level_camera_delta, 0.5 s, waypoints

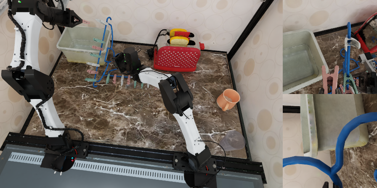R -145 709 649, -72 32 61, 29 94 -15, 6. L -266 479 666, 52 60 61, 84 -23 -49, 12. Camera 837, 2 86 51, 100 -3 0

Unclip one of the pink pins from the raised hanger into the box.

R500500500500500500494 L454638610506491522488
